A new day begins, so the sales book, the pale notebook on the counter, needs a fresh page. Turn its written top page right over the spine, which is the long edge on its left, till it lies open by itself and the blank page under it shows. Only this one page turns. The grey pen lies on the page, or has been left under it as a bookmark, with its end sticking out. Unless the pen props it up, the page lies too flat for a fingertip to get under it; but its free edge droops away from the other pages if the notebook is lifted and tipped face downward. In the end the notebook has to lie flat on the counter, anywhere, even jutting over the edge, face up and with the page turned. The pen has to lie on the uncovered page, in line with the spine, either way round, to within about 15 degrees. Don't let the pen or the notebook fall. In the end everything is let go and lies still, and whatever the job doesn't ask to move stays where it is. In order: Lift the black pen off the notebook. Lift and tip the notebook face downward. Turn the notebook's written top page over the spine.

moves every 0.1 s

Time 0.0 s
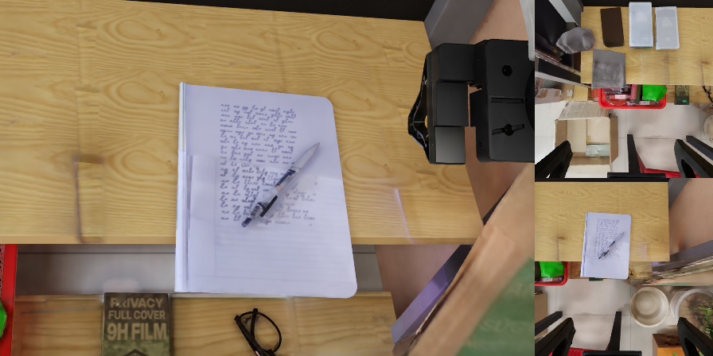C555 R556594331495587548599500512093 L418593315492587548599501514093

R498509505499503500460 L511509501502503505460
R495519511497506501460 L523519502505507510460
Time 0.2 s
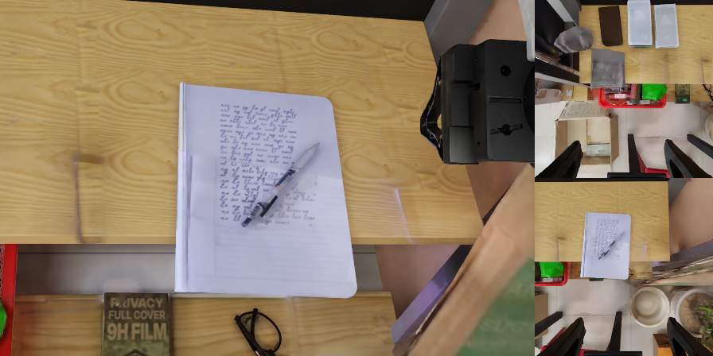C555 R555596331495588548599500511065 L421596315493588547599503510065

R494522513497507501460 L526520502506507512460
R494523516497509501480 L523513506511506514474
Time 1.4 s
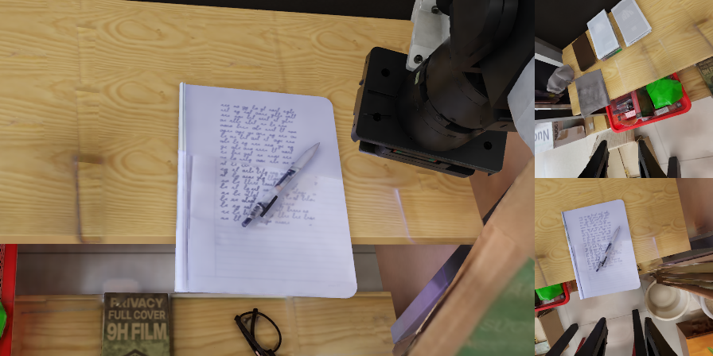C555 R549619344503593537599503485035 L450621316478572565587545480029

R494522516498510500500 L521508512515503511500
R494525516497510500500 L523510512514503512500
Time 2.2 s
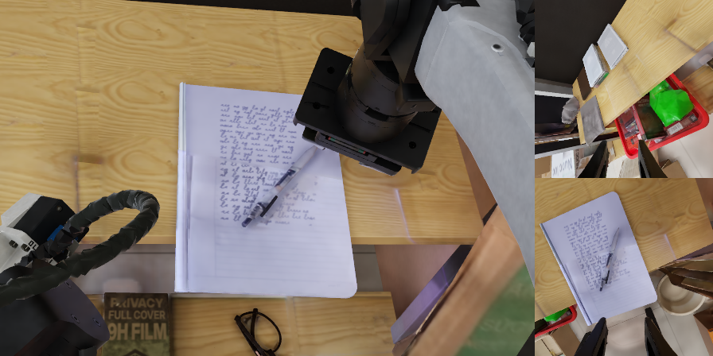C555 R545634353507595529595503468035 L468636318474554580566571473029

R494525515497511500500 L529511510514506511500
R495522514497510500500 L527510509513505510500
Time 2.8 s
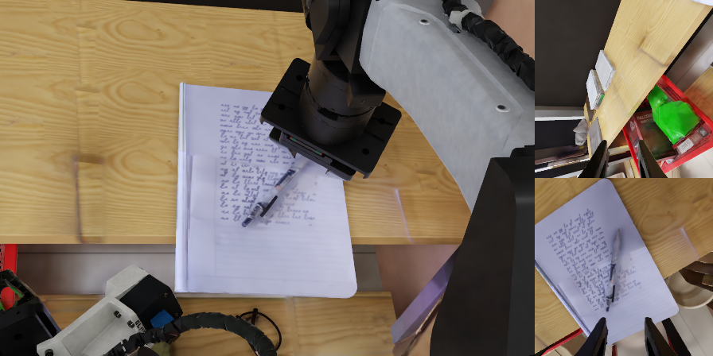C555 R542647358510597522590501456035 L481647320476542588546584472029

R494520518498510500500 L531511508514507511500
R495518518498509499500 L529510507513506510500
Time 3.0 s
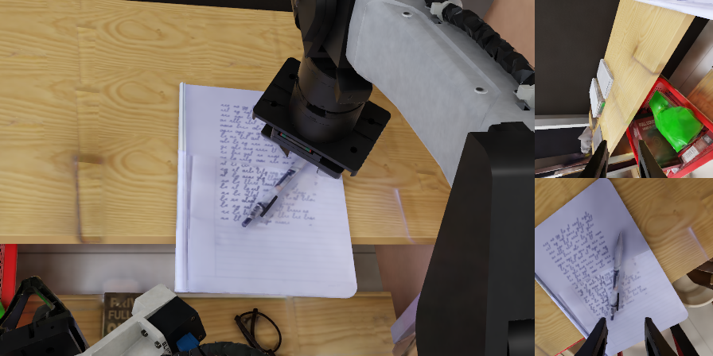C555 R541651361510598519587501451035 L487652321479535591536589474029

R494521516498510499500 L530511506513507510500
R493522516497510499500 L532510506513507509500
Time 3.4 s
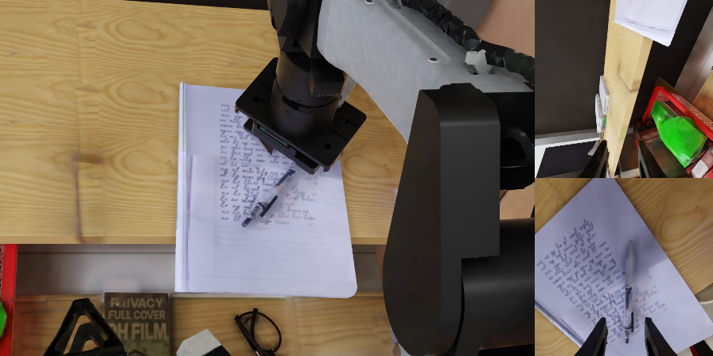C555 R539658365511598516583500444035 L495660322483528595521595476029

R499504503499504499500 L534506506513507508500
L535504506512507507500
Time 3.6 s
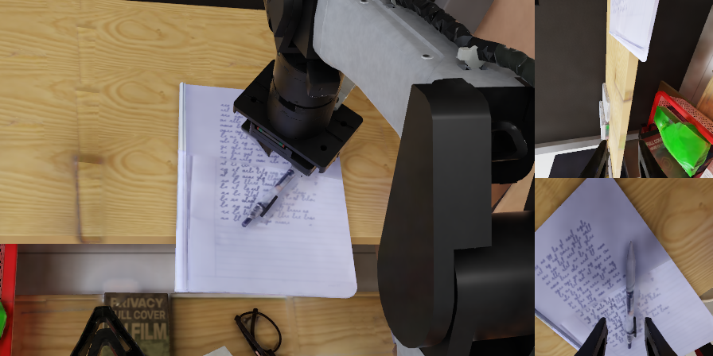C555 R538659366511598515581500442035 L500665322487522597510597479029

R500498501 L532502506511506505500
R500498501 L527497507510505503500
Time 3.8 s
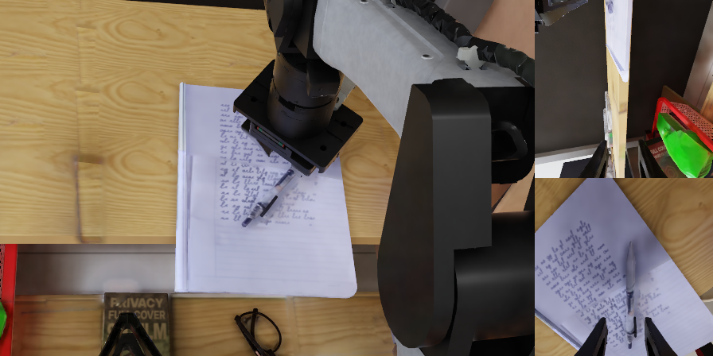C555 R538659366511598515581500441035 L505667323490519598504598482029

R500498501 L522497507509504502500
L518498505508503502500
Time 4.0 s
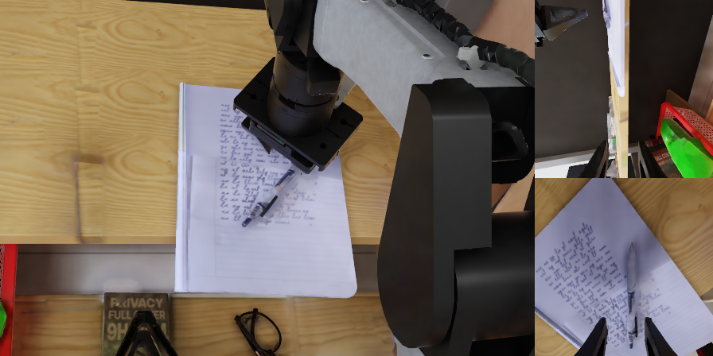C555 R538659367511598516581500441035 L507668324491515598500599485029

L515498503507503501500
R500501498 L512497504505502499500
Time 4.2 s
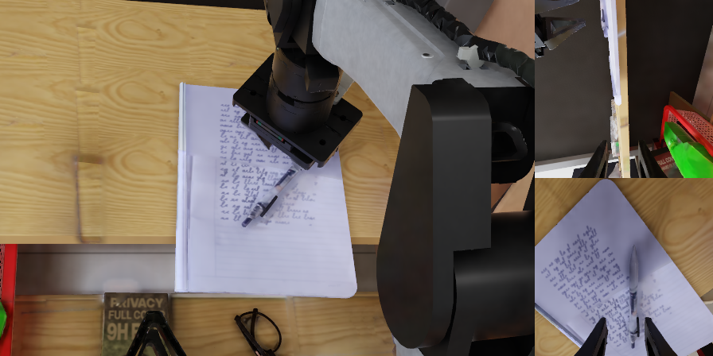C555 R538658367511598517581500441035 L509669325493513599498599487029

R500502498 L508496506504501498500
R501502498 L507497508503501497500
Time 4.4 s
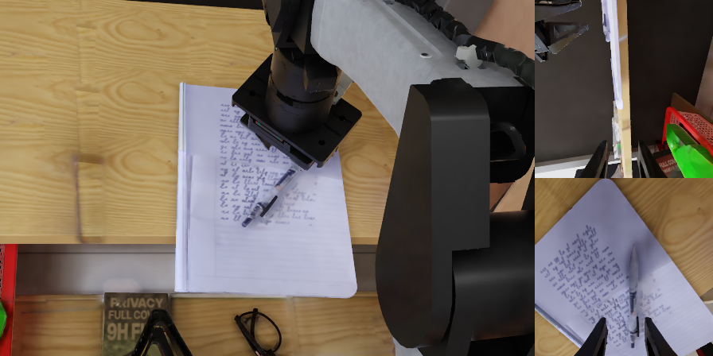C555 R538658367512598516581500441035 L510669325493512599497599488029

R501502498 L506499509503501498500
L505501510502502498500
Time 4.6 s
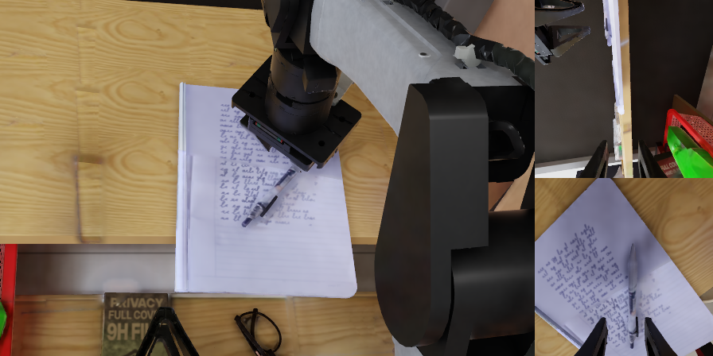C555 R538658367512598516581499441035 L511669326494511599496599489029

L503501509
L502500507501501497500
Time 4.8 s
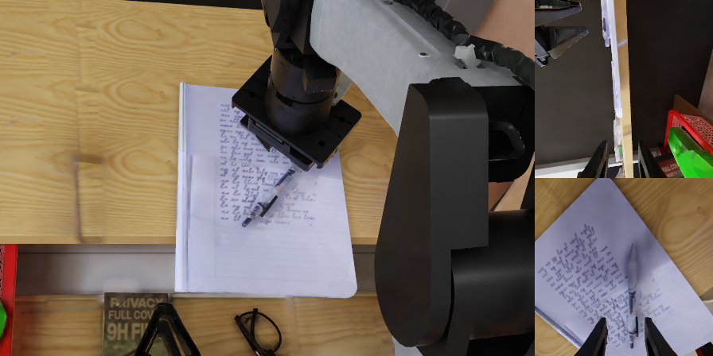C555 R538658367512598516581499441035 L511669327494510599496599489029

L503499505501501497500
L503499503501501497500
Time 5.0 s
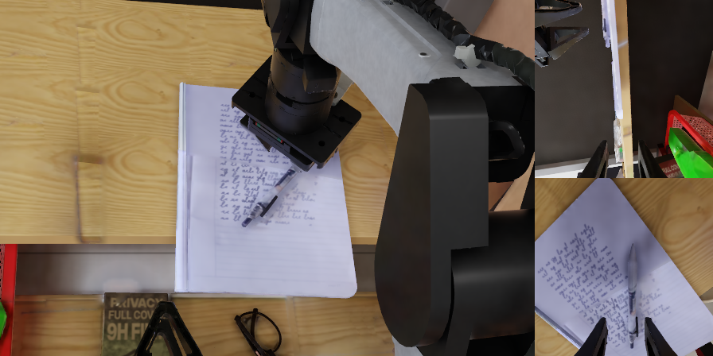C555 R538658367512598516581499441035 L511669327494510599496599489029

L502499503501501497500
L502500503501501497500
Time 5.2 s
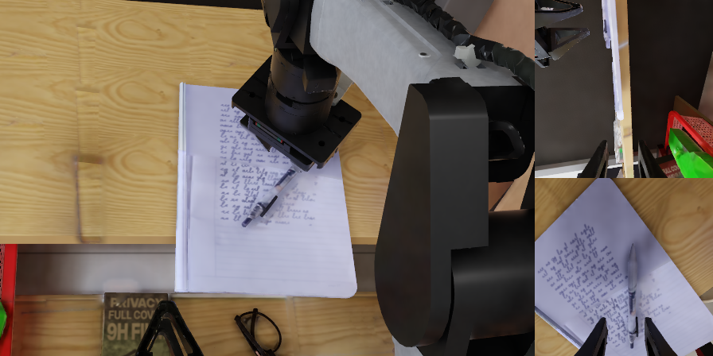C555 R538658367512598516581499441035 L512669328495510599496599490029

L502500503501500497500
L501500502
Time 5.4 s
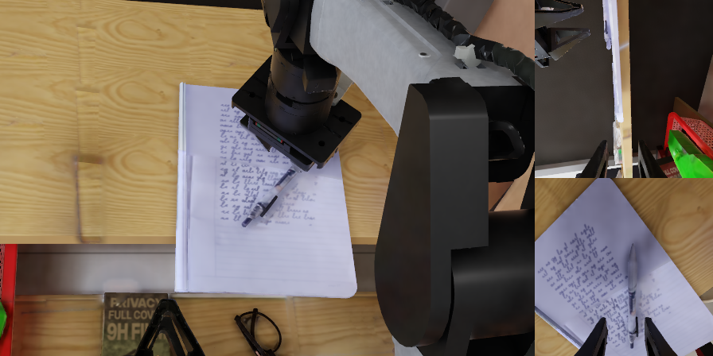C555 R538658367512598516581499441035 L512669328495510599497599490029

hold
hold
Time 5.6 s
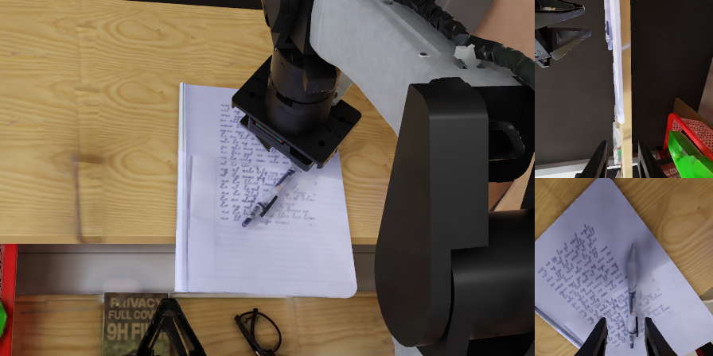C555 R538658367512598516581499441035 L512669328495510599498600490029

hold
hold
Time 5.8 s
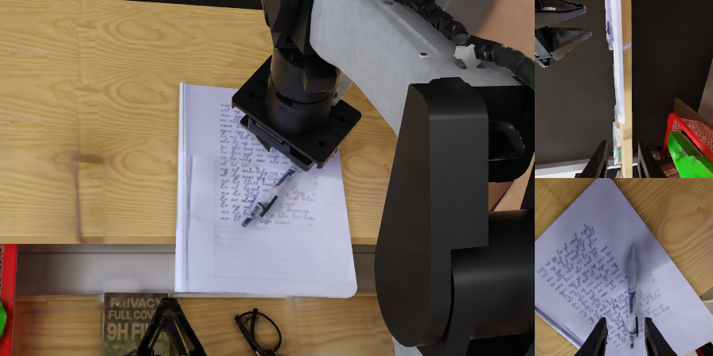C555 R538659367512598516581499441035 L512669328495509599498600490029

hold
R501503499
R502506498
R502509497
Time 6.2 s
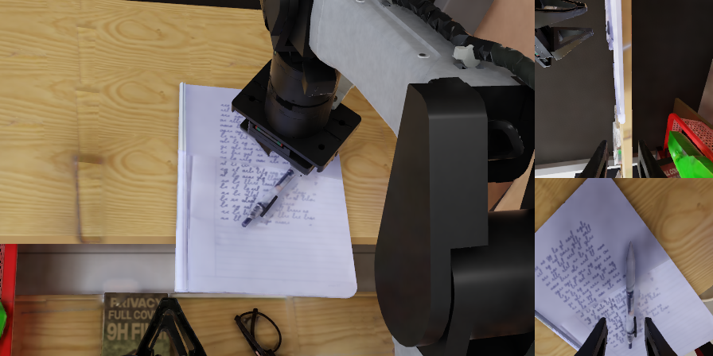C555 R538660365513598514581498441035 L512669328495509599498600490029

R502508498
R502507501501501500500
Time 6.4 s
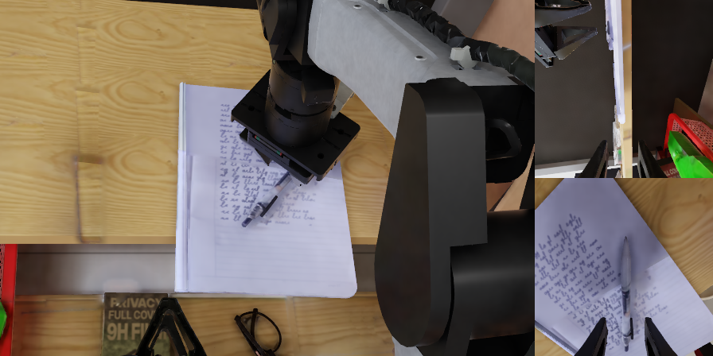C555 R539661364513598513581497441035 L512669328495509599498600490029

R502506503
R502507502
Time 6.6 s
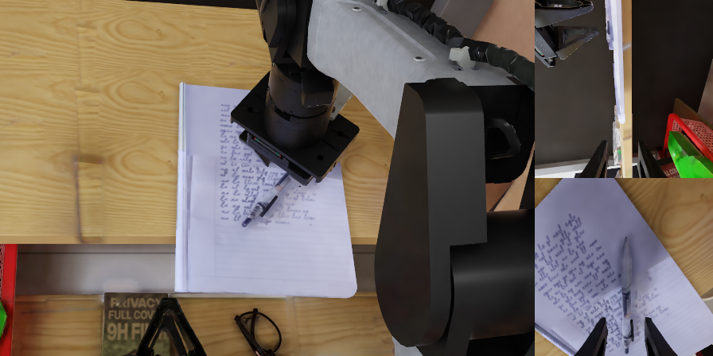C555 R539662364513598513581497441035 L512669328495509599498600490029

R502507502
R501508502
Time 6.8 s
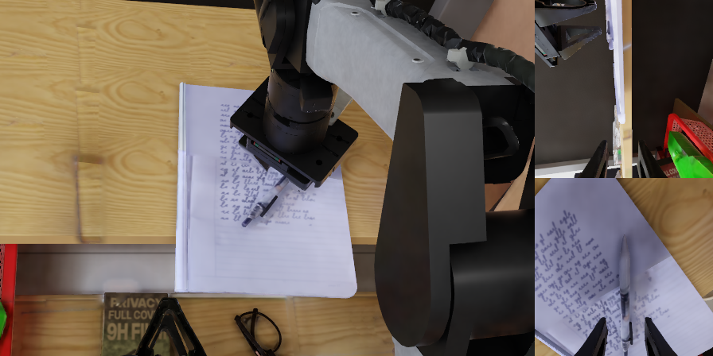C555 R539663364513598513581497441035 L512669328495509599499600490029

R501508504
R501508503
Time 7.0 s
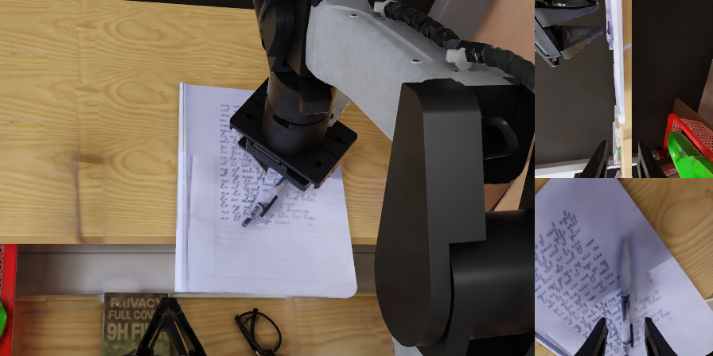C555 R539663364513598514581498441035 L512669328495509599499600490029

R501509503
R501511503
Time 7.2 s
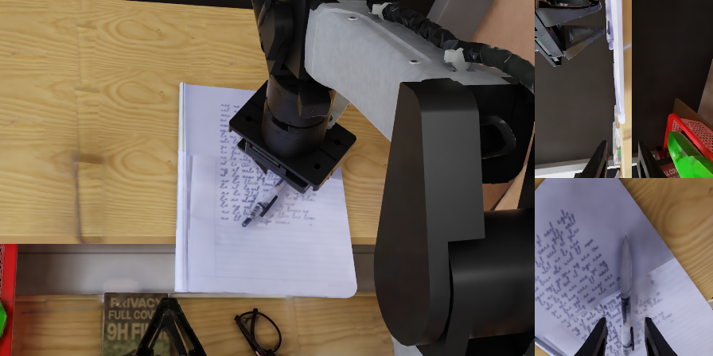C555 R539665364513598514581498441035 L512669328495509599499600490029

R501510503
R501510502
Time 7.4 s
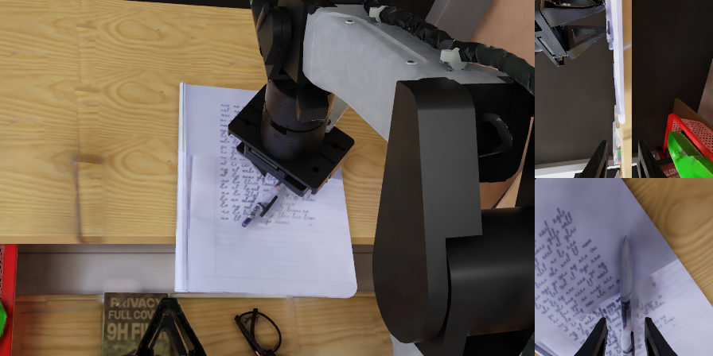C555 R539666364513598514581498441035 L512669328495509599499600490029

R501509503
R501510503
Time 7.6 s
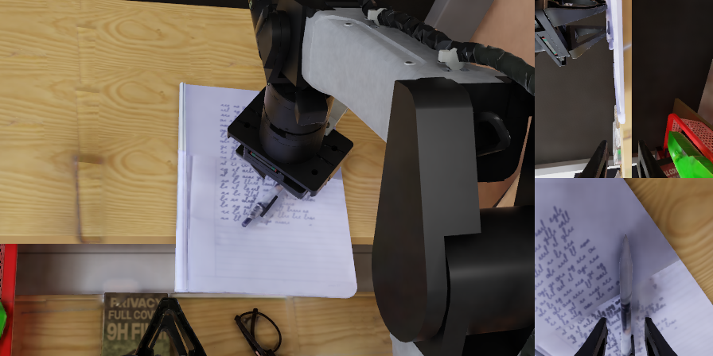C555 R539667364513598514581498441035 L512669328495509599499600490029

R501511503
R501512502
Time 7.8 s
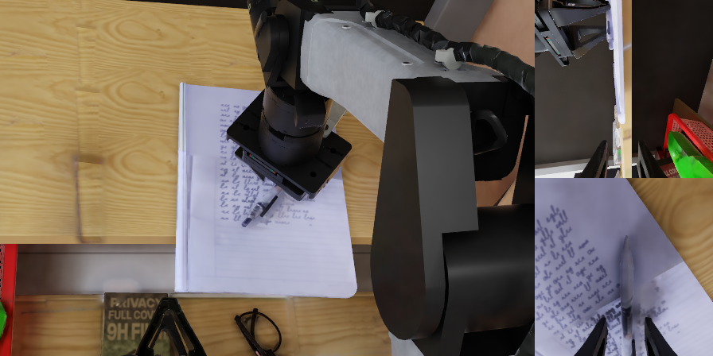C555 R539668364513598514581498441035 L512669328495509599499600490029

R500500500
hold
R500499500
hold
R501498499
R501497499
R501496499
R502496499
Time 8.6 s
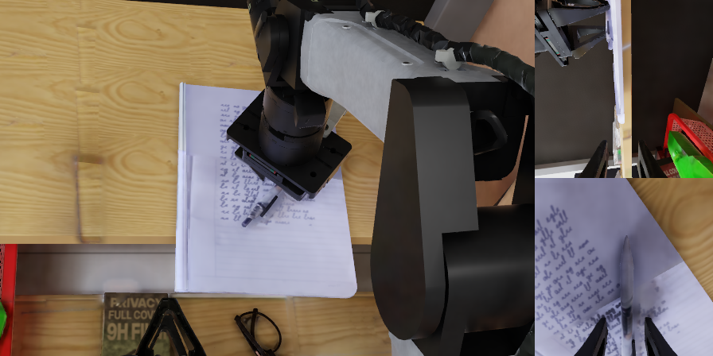C555 R539668364513598514581498441035 L512669328495510599498600490029

R502495500500501500472
R501494500500501500472
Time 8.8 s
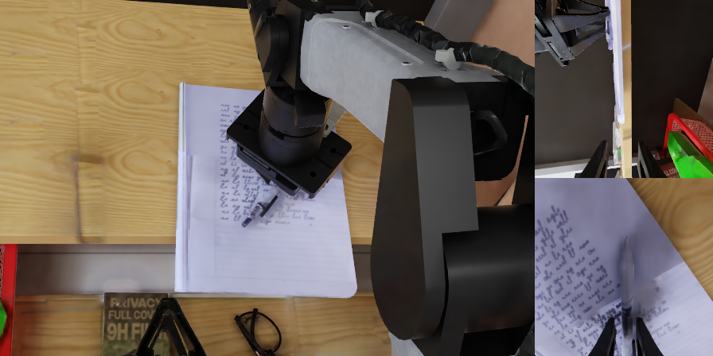C555 R539668364513598514581498441015 L512669328495510599498600490029

R501495500501500500487
R501494502
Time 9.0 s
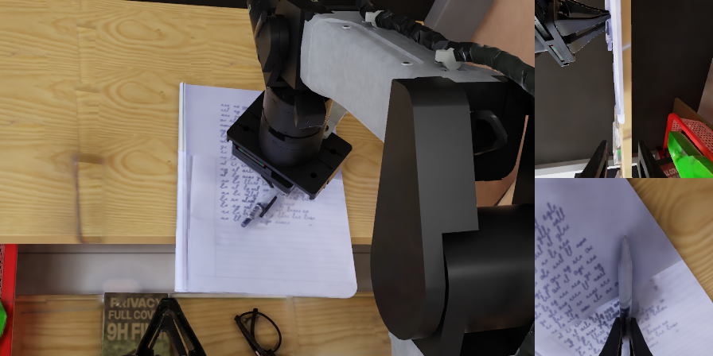C555 R539668364513598513581497441009 L512669328495510599498600490029

R501494503
R501494502
R500483502 L502498503501501500500
R501472502 L504496507502501500500
R504463503502497500500 L505496510
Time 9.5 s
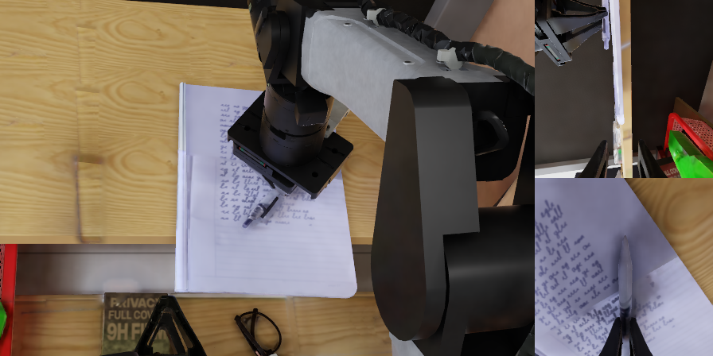C555 R539666363513598512581497441009 L512669329494509599498600491029

R507457505503494501500 L506496512
R514459503503488501500 L505496511
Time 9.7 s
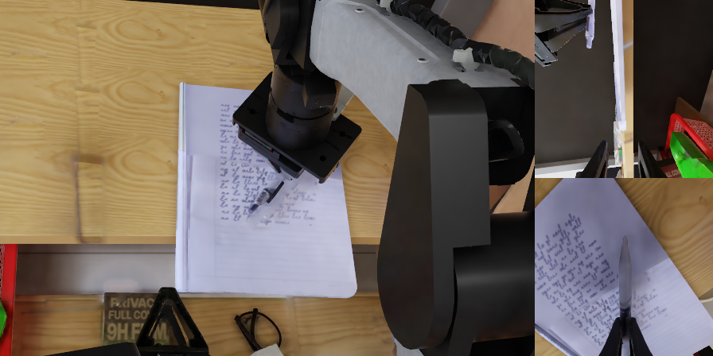C555 R539662364513598514582497443009 L512669331493509599498600491029

R520464501501484501500 L505497511
R523469500500478501500 L505498511
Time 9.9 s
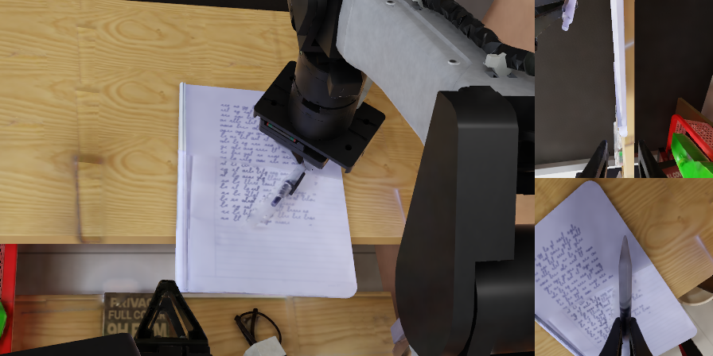C555 R544656364512598515586497449009 L511669333493509599498600491029

R523471501501474502500 L505498511
R522471501501472502500 L505497507
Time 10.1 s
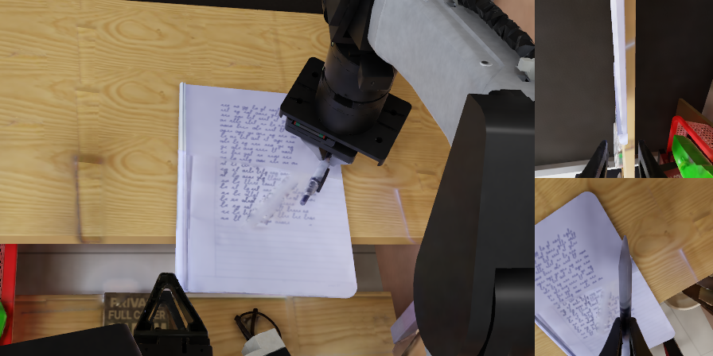C555 R548654364511598515589496455009 L511669334493509599498600491029

R522470502502470503500 L506497504
R519470503503471503500 L506497501
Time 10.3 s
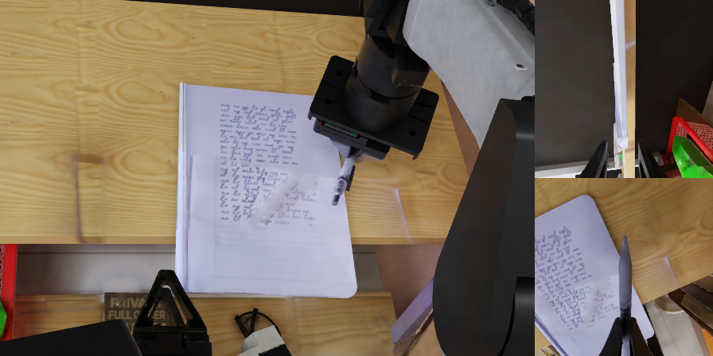C555 R553651364509598515594496466009 L511669335493509599498600491029

R515473503503473503500 L506497501
R511476503503476503500 L505497500
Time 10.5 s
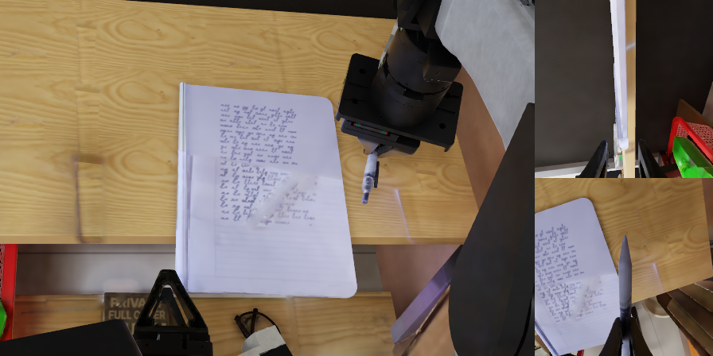C555 R558647364507599516598496480009 L511669335493509599498600491029

R503480504503482503500 L505497500
R502482503503485503500 L505497500
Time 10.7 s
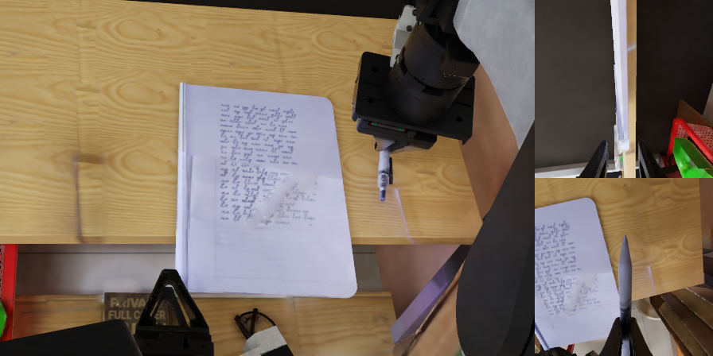C555 R560646364506599516599496488009 L512669335494508599498600491029

R501483503503487503500 L504498500
R502483504503489504500 L502499500
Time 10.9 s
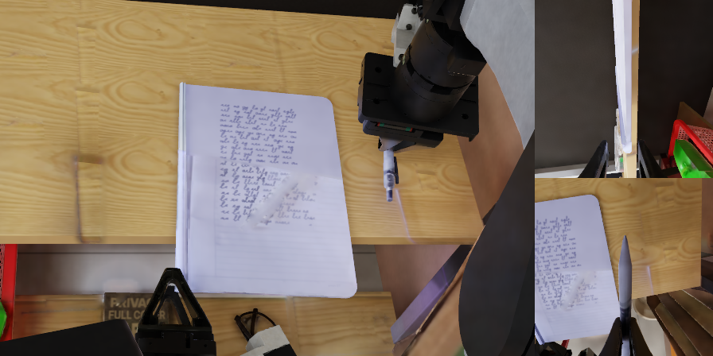C555 R560645364504599515600497493009 L513668336495508600498600492029

R503482504504490504500
R503483504504490504500
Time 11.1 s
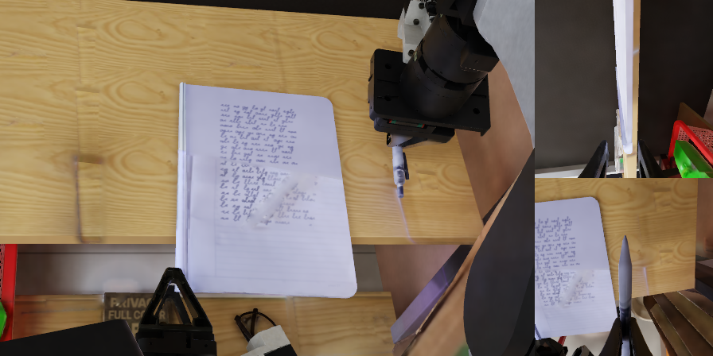C555 R562644364503599516600497497009 L513668336495508600498600492029

R502485503503490503500
R502485504503490503500
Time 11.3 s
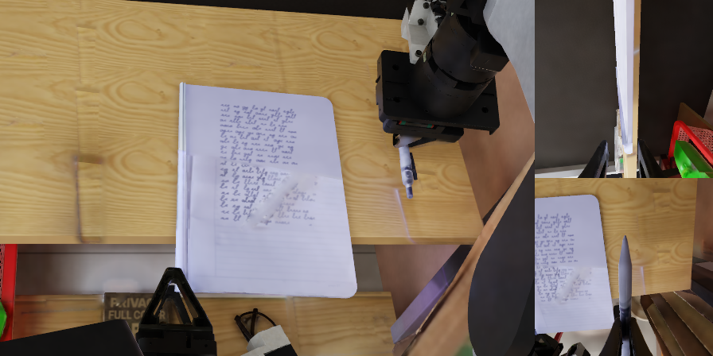C555 R563643364503599516600497500009 L513668336495508600498600492029

R499486505504493503500
R497489504503495503500
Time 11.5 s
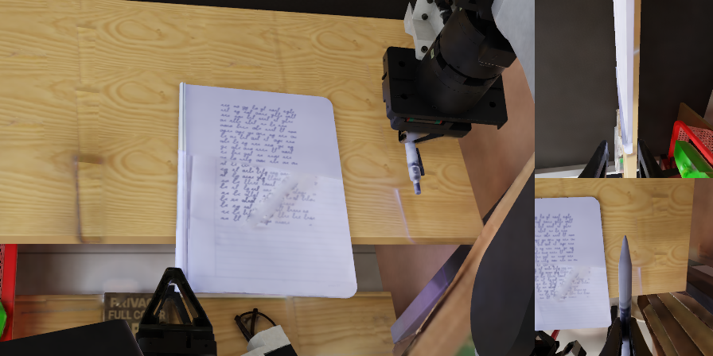C555 R564642364502599517600497503009 L513668336495508600498600492029

R495492503503496504500
R495492504503497504500
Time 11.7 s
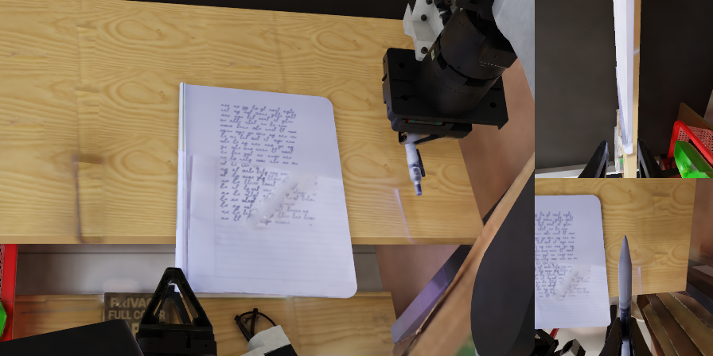C555 R564642364502599516600497504009 L513668336495508600498600492029

R495492505503498504500
R496492504503498503500
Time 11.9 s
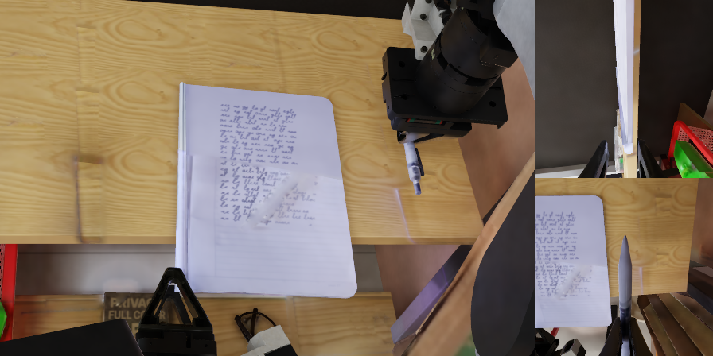C555 R563641364501599517600498505009 L513668336495508600498600492029

R497493504503499503500
R498495502502499502500
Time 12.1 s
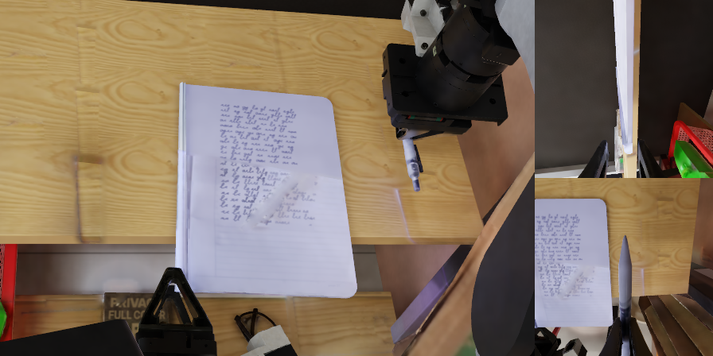C555 R563641365500599517600499505009 L513668336495508600498600492029

R499495502
R499495502
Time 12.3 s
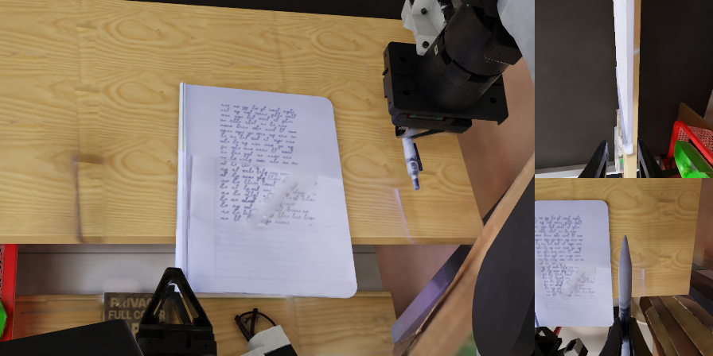C555 R563641365498598518600500506009 L513668336495508600498600492029

R500496501
hold
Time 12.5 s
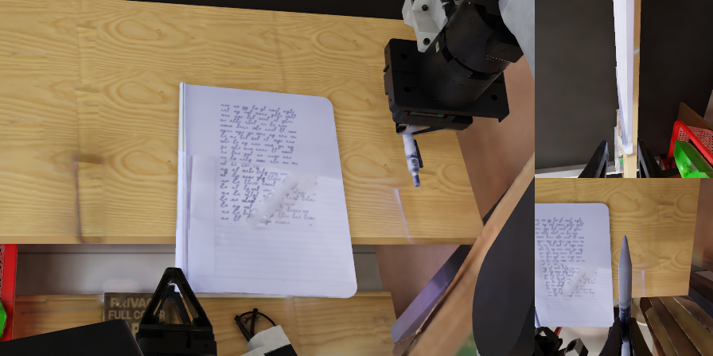C555 R563640365498598519600501506009 L513668336495508600498600492029

hold
hold
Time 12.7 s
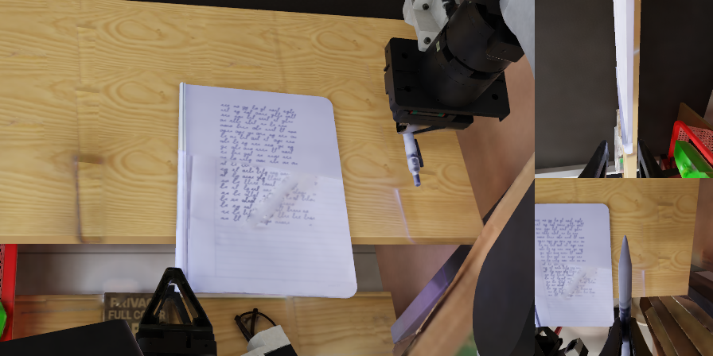C555 R563640365498598519600501506009 L513668336495508600498600492029

hold
hold
L500500500500500500472
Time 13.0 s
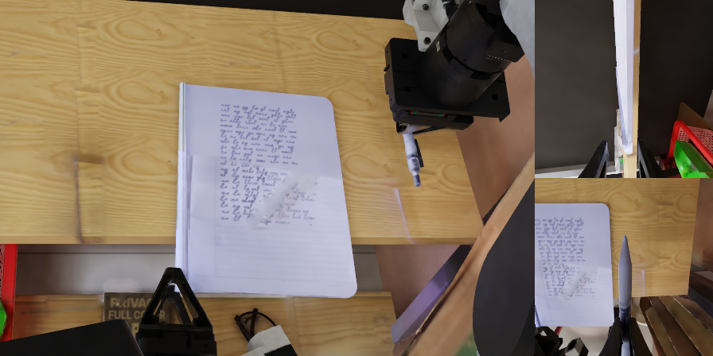C555 R563640365498598519600501506009 L513668336495508600498600492029

L500501500500500500472
L500501500500500500490
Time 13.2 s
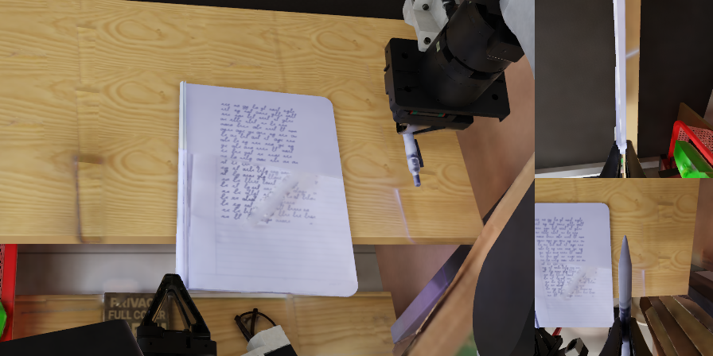C555 R563640365498598519600501506009 L513668336495508600498600492007

L500500500500500500494
L500500500500500500494
L500500500500500500494
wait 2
L500493500
L500487500
L500481500
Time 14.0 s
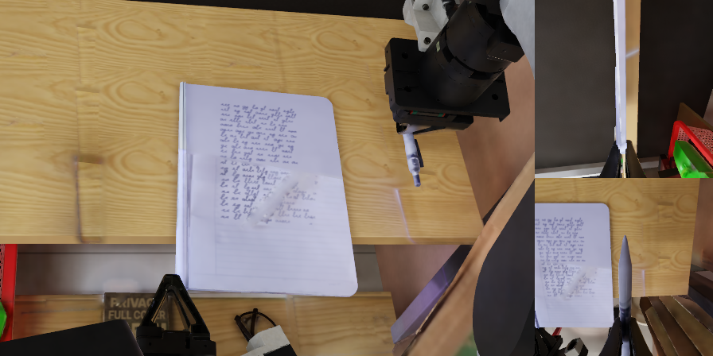C555 R563640365498598519600501506009 L512668336495508600499600492007

L500474500
L501476500501499488494
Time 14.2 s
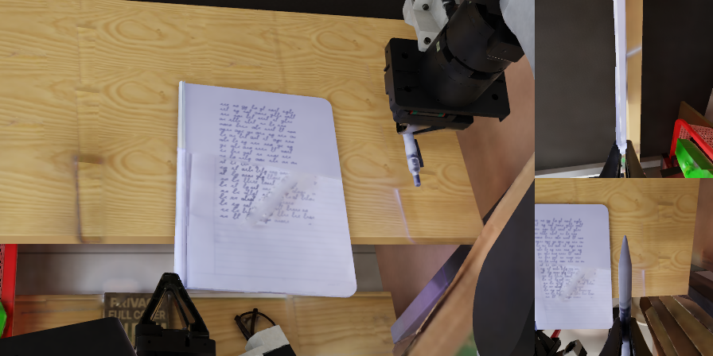C555 R563640365498598519600501506009 L512667335495509599497600491007

L502479501501498475494
L503482502503496453494
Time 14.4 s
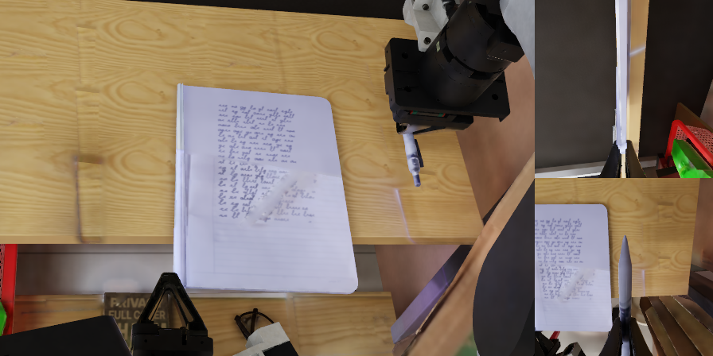C555 R563640365498598519600501506009 L512667335495510599501600490007

L503481502504495436494
L503481502504494423494
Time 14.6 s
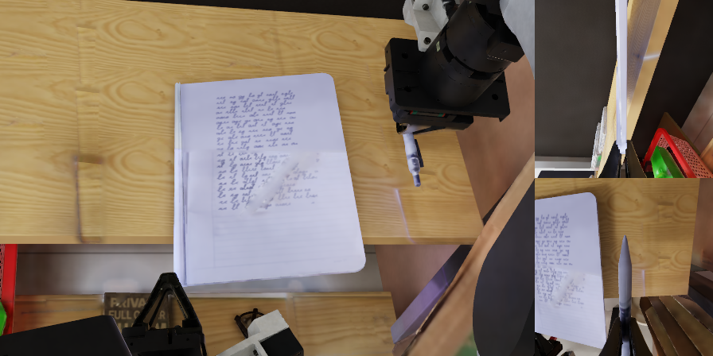C555 R563640365498598519600501506009 L512667335495510599524597491007

L503480502504493416494
L503480502505493412494
